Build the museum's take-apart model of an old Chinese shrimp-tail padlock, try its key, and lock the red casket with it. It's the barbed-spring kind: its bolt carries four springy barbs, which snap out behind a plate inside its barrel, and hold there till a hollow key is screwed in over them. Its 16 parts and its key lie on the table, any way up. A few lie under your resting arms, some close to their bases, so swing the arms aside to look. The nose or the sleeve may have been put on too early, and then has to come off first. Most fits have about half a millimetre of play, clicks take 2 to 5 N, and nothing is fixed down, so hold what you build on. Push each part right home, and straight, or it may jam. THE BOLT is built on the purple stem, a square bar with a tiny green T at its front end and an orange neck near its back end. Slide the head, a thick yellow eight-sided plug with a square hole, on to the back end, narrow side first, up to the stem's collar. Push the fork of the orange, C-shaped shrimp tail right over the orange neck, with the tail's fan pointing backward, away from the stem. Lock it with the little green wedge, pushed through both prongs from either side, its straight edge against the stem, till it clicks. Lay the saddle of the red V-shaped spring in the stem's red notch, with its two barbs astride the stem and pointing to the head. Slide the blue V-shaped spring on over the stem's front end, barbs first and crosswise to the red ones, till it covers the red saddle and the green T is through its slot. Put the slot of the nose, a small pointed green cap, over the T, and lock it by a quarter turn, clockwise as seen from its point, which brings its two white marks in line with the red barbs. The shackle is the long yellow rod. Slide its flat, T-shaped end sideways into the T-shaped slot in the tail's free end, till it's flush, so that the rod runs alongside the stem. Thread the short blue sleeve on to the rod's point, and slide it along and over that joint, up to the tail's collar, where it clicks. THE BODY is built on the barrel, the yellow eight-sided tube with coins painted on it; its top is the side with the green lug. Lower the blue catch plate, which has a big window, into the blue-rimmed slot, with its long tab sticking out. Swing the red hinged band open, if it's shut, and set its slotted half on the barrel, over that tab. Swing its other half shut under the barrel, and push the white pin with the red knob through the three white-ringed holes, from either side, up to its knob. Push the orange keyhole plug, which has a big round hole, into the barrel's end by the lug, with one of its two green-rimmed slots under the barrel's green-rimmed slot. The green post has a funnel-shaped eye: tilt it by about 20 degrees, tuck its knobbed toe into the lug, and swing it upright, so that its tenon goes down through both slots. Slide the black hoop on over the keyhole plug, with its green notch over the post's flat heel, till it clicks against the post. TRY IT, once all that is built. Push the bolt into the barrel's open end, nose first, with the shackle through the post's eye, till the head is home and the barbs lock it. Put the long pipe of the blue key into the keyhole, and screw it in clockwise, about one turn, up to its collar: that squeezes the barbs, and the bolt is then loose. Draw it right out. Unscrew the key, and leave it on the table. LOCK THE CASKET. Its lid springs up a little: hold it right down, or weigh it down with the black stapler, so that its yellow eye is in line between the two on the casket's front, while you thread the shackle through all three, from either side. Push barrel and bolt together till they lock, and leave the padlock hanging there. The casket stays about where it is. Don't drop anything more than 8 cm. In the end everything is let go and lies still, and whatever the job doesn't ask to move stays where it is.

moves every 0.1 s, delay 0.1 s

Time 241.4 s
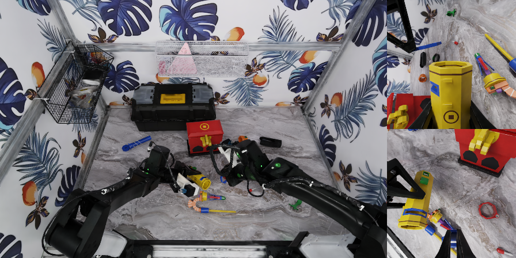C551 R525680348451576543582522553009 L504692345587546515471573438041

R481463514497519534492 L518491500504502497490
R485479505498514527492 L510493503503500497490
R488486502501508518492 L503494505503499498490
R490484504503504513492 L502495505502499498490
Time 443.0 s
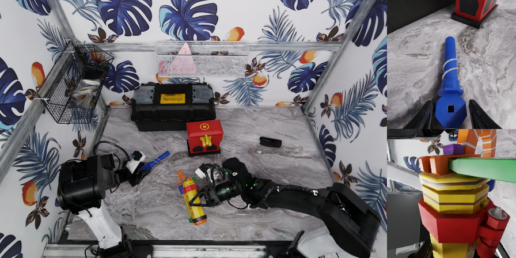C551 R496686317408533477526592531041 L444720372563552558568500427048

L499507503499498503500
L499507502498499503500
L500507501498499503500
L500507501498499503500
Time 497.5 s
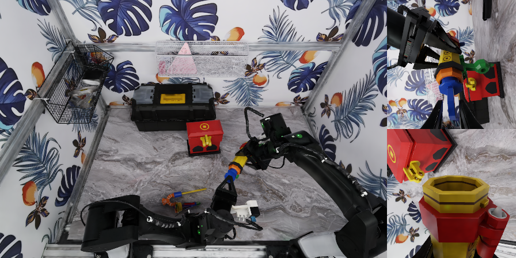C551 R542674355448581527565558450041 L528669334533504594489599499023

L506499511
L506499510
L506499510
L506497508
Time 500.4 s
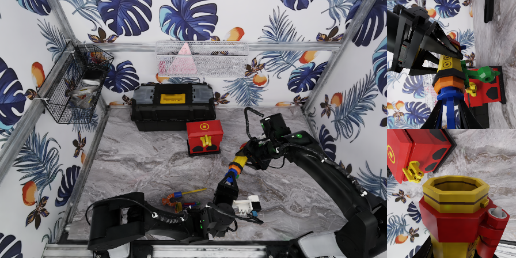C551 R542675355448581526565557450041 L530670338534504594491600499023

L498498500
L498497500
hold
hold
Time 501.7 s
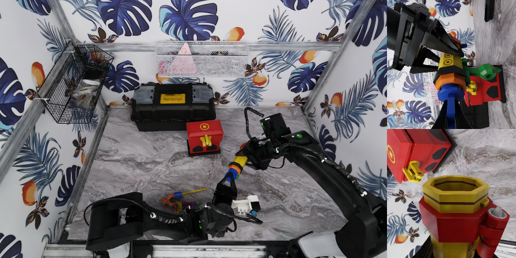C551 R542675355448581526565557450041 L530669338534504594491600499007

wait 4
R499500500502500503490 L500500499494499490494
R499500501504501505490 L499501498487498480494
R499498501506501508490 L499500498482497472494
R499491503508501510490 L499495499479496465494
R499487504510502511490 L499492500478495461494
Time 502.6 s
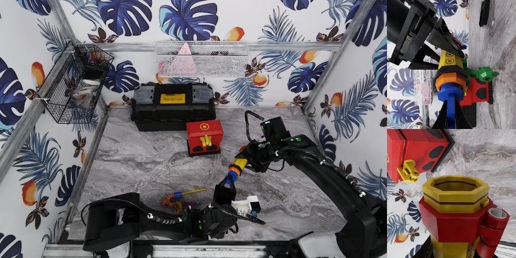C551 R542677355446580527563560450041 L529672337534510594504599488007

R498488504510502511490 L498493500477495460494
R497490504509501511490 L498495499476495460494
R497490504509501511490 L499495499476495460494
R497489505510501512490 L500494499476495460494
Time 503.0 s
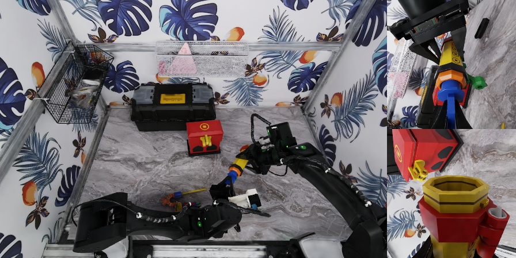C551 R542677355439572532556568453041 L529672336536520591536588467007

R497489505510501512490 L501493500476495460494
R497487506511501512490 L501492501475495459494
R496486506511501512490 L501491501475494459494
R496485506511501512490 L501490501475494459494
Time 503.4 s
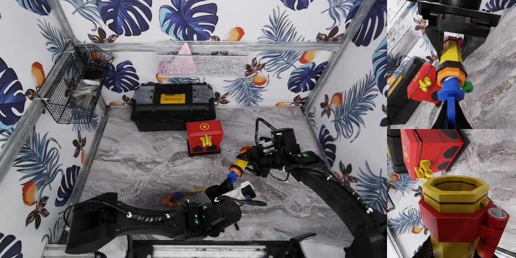C551 R542678355433565537549575456041 L529673334540529587562561451007

R496484506511501512490 L501490501476494459494
R496484506512501512490 L502489502476494459494
R496484506512501512490 L502490501476494459494
R496486505511501512490 L501491500476495459494
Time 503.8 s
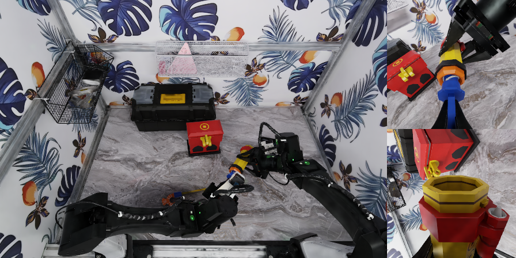C551 R541677355428555542541583461041 L528673334546534582580524445007

R497486505511501512490 L501491499476495459494
R497485505512501512490 L502490500476495459494
R498483506512501512490 L503488501477495459494
R497481506513501512490 L503487501477495458494
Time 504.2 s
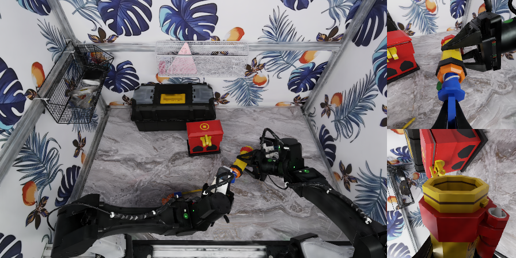C551 R541678355424546546532588465041 L528674332554537576584484448007

R497480506513501512490 L502486501477495458494
R497480505514501513490 L503485501477495458494
R498478505514501513490 L503484501477495458494
R498477505514500513490 L503484501477495458494
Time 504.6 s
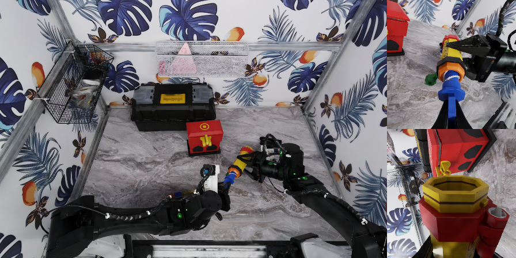C551 R541679355421536549523592469041 L528675332562535570575446461007

R498476505515500513490 L503483501477495458494
R497476504515500513490 L503483501478496458494
R497478504515500512490 L502484501478496458494
R498478504514500512490 L502484501477496458494
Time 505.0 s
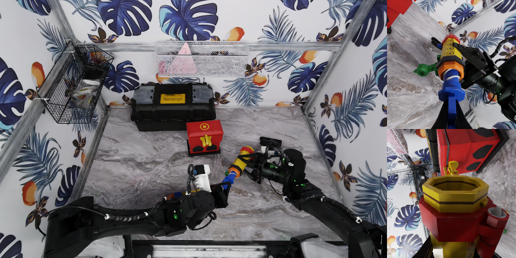C551 R541678356419525553513596475041 L528674331569528567552417481007

R498476504515501513490 L502483501477496458494
R499476504515501513490 L502482501478497458494
R499476503515501513490 L502483500478497458494
R499477503513501510490 L503484502484498468494
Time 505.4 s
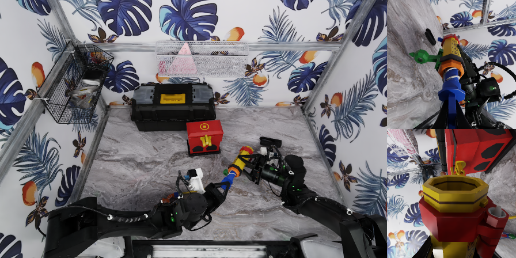C551 R540678356417514555504598480041 L527674330573519566521402504007

R500476502512501507490 L503484502491499478494
R500477501511500504490 L503485502496500486494
R500481501509500503490 L503488502499501490494
R500485500507500502490 L503491501500501493494
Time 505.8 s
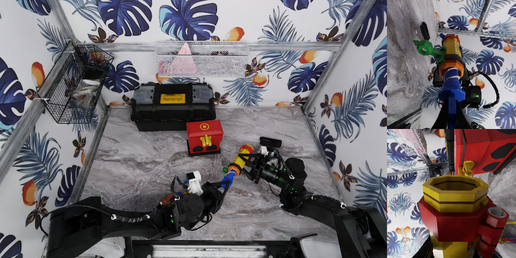C551 R540676357417507556499599485041 L527672331574513567503401516007

R500486500506500502490 L503493501500501494494
R500489500505500502490 L503494500501501496494
R500491500504500501490 L502496500501501497494
R500494500503500501490 L502498499
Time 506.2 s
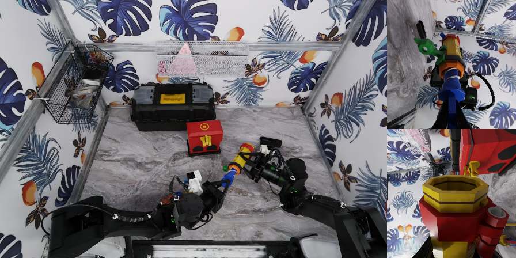C551 R540674357417504556497599489041 L528670331574510567498401516007

R500497500
hold
L501501498
L501502498
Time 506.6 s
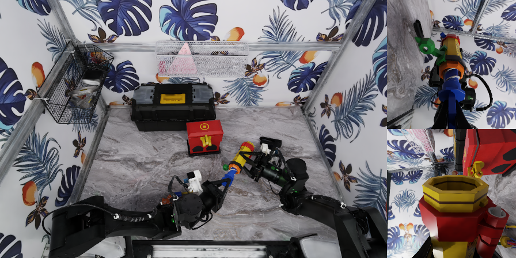C551 R540672357417502556496600491041 L528669331574508567497401515007

L501502498
L501502499
L501502499
L501502499
L501502498
L501502499
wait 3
L496501494
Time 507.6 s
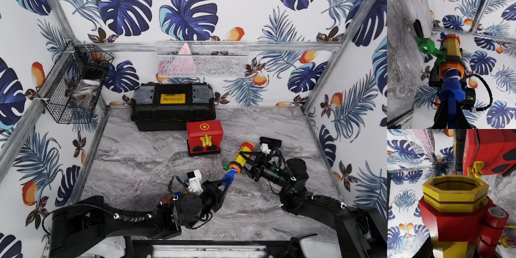C551 R540672357417502556496600491041 L528669332574508567497401515007

L492500488
L488499483
L485498480
R501499502 L485498480
R501499502 L485498480
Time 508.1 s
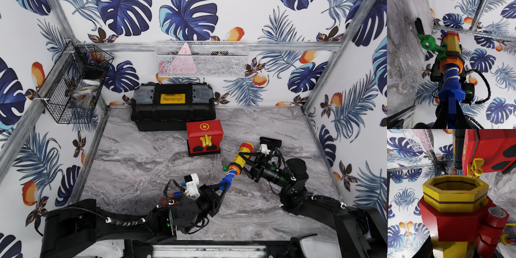C551 R540673356416502554497599491041 L525669327575508566497401515007

R502499503 L485499481
R501500503 L485499481
R501500502 L489500487
R501500502 L490500488499498500494
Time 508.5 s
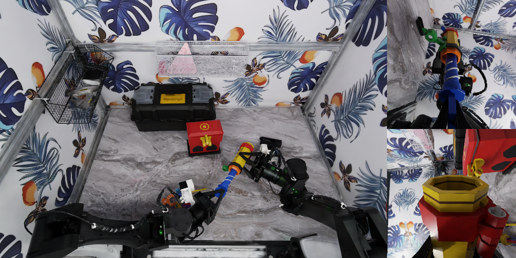C551 R540672356416502555496600491041 L521668321575507566497401514007

R501500502 L491500489
L490499488
L492500491
L493499493
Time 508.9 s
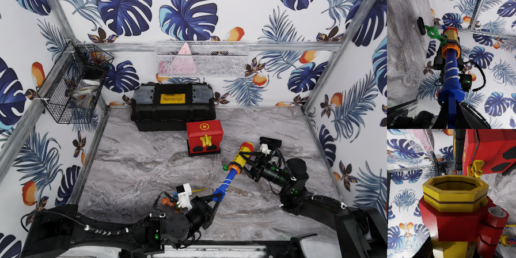C551 R540672357417502555496600491041 L519668318575507566498401514007

L493499493
L492499491
L491498491
L492498492
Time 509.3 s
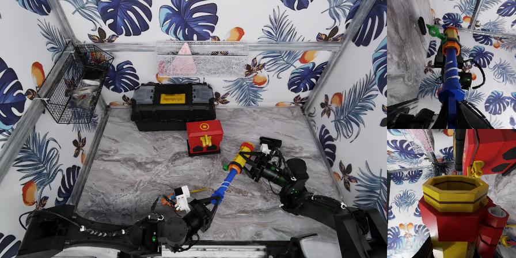C551 R540672357417502556496600491041 L518668315575507566498401514007

L492500497499496499494
R499500498 L491504503499494501494
R499500498 L491505505499494501494
R499500498 L491504507499493501494
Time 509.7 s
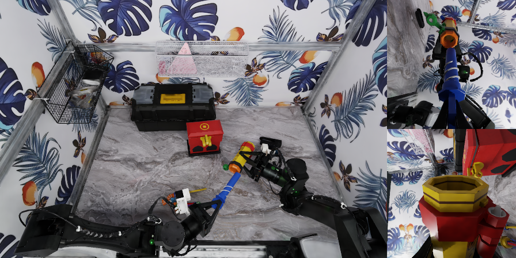C551 R540672357418502557496600491041 L518666312578506563497401514007

L491504507499493501494
L491504507499493501494
L492504507499494501494
L494503505499496501494
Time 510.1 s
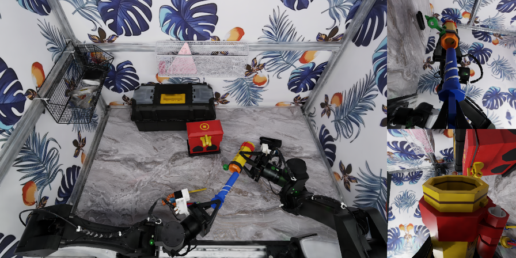C551 R540672357417502556496600491041 L517667312576507565497401514007

L496501503
L498500502
hold
hold
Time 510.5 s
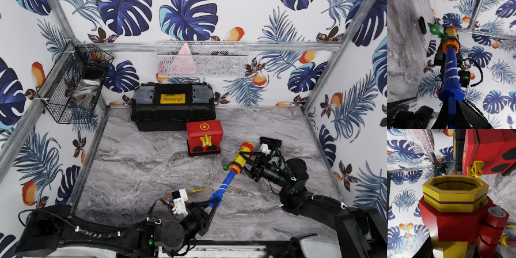C551 R540672357417502556496600491041 L516667313574507567497401515007

hold
hold
L488496503505492508494
L475492505510483516494
L467475523515473523494
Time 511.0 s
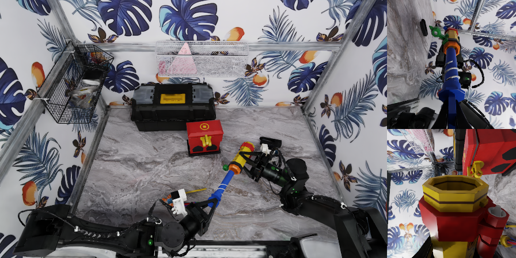C551 R540672357417502556496600491041 L514668314572509569500401513007

L465458541518466526494
L460448553518462529494
L454448553517461532494
L455457548513463536494
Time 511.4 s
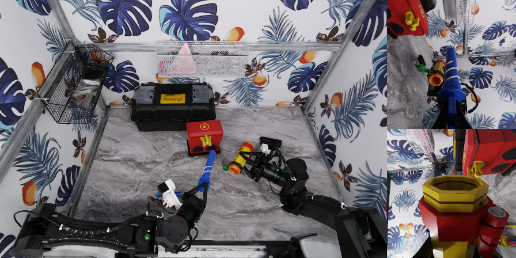C551 R540672357417502556496600491041 L505653324546508589514401501007

L457462544510465539494
L467478544506469541494
L475490545503473543494
L486514550498479544494
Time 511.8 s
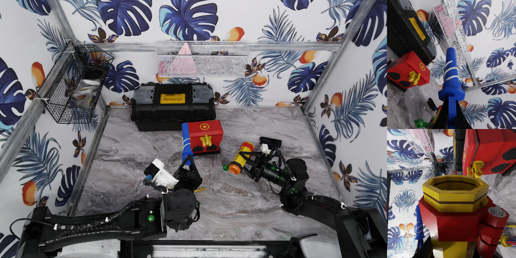C551 R540672357417502556496600491041 L493641340509506599543410502007

L494530553494483543494
L499545551491489539494
L503552548490494533494
L501557543489499528494
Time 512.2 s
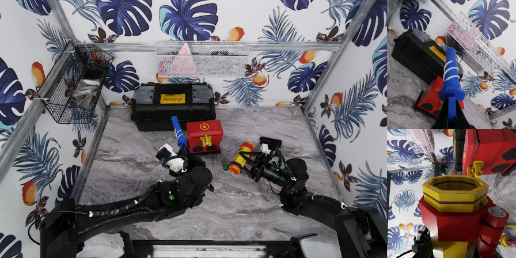C551 R540672357417502556496600491041 L489653357484511598575437519007

L498563540488501526494
L492569536487502524494
L490570533486503523494
L484568528486503521494
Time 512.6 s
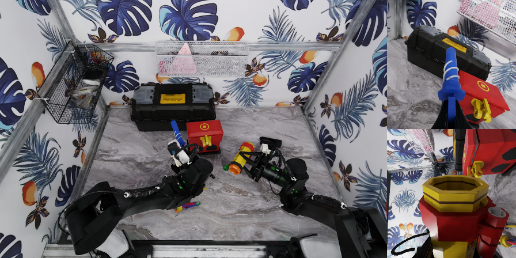C551 R540672357417502556496600491041 L486675369476519595588464530007

L481565524486503519494
L480558519488502515494
L481552516489502513494
L484544512492502509494
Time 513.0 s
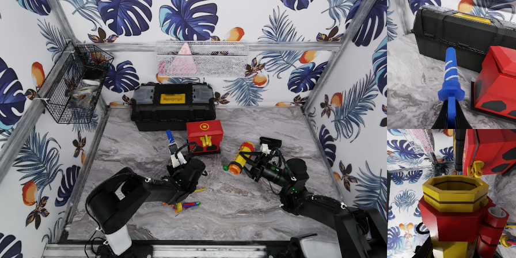C551 R540672357417502556496600491041 L478696376470528591593488534007

L486540509494502507494
L491536506497502504494
L495533504498501503494
L498531502498501502494
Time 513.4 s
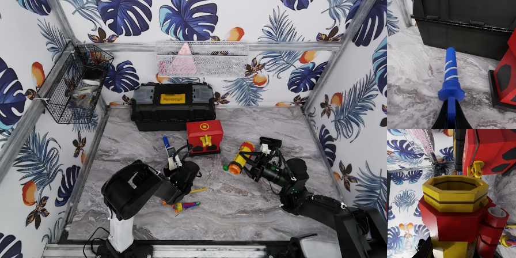C551 R540672357417502556496600491041 L472709378468533589594498535007

L498529501498501502494
L498520501
L498512501
L499504502
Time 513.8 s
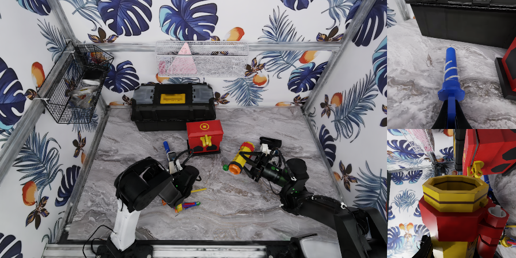C551 R540672357417502556496600491041 L472717377468534588594500534007

L499503502
L498504501
L498504500
L499503500
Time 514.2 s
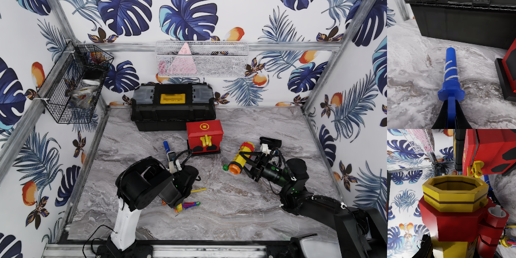C551 R540672357417502556496600491041 L472718378468533589594500534007

hold
hold
hold
hold
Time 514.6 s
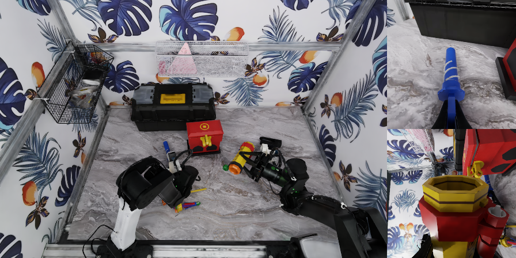C551 R540672357417502556496600491041 L472718378468534589594501534007

hold
L500502500
L500504500
L500506500
L500506500
L500503501
hold
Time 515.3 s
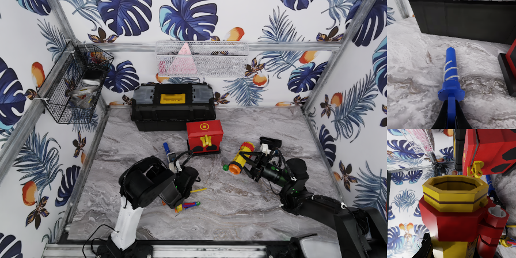C551 R540672357417502556496600491041 L472720378468534588594502534007

hold
hold
L501500500500500500514
L501500500500500500514
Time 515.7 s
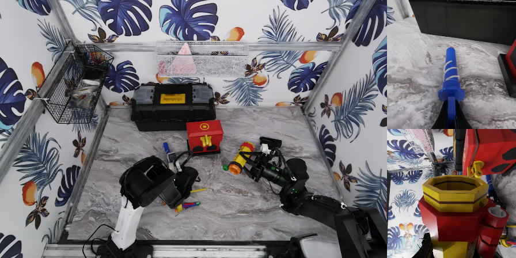C551 R540672357417502556496600491041 L472720378468534588594501534008

L501500500500500500512
hold
hold
hold
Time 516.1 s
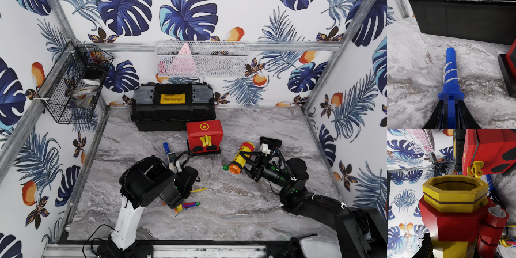C551 R540672357417502556496600491041 L472720378468534588594501534020

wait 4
L501496484495500503528
L502491467490500506528
L506492467480505507514
L509494474472508506500
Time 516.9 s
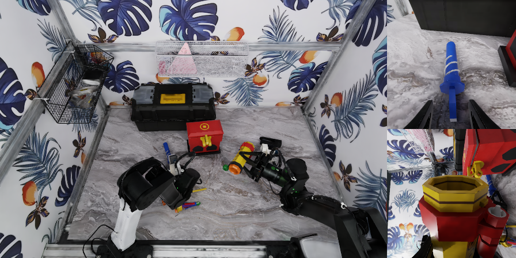C551 R540672357417502556496600491041 L473720373469539587595506531047

L502503481464508504500
L497509482458507503500
L489507469453505500500
L486503458450504498500
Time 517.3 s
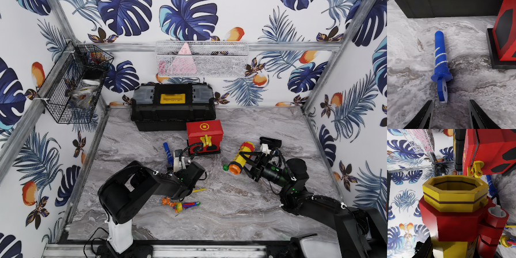C551 R540672357417502556496600491041 L477717371474561575597516520047

L484495443448502494500
L482490433447499492500
L482484422446495490500
L483480416446492489500
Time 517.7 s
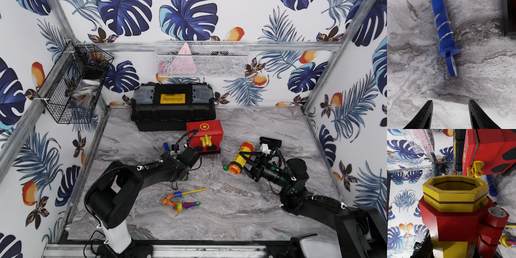C551 R540672357417502556496600491041 L474715361480589541598517511047

L488473419451490487500
L492467425456488485500
L493482441468489489500
L493499454478491493500
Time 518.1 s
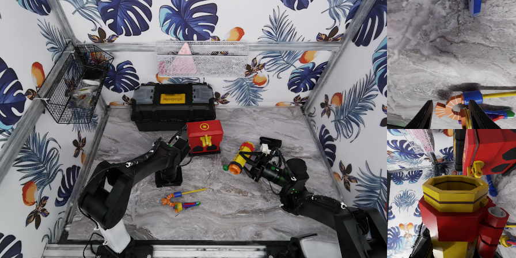C551 R540672357417502556496600491041 L471710344490600498599510514047

L494504467486494496500
L495502476490496498500
L497496486495497499500
L497495489496497500500
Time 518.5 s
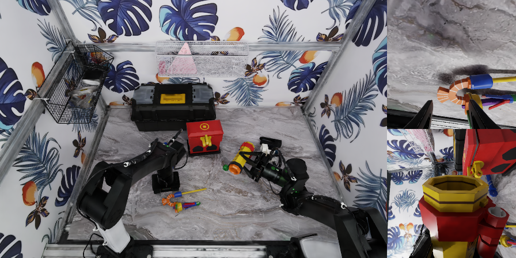C551 R540672357417502556496600491041 L470712337495599486598508516047

L496495489496497500500
L496495489496498500500
L496495490497498500500
L496496492
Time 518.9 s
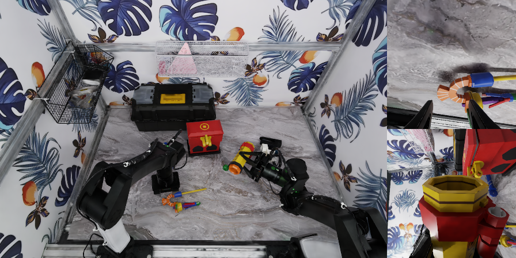C551 R540672357417502556496600491041 L470711336495599484598508517047

L497497495
L498498498
hold
hold
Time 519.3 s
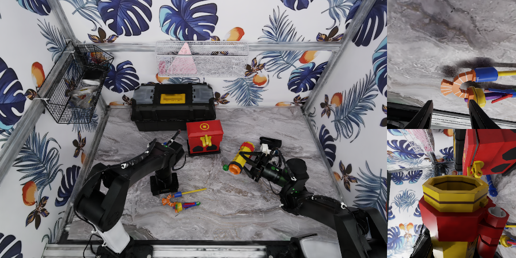C551 R540672357417502556496600491041 L469710335495598482598508519047

hold
hold
L500506498502499502500
L501511496504498504500
L502515494506497505500
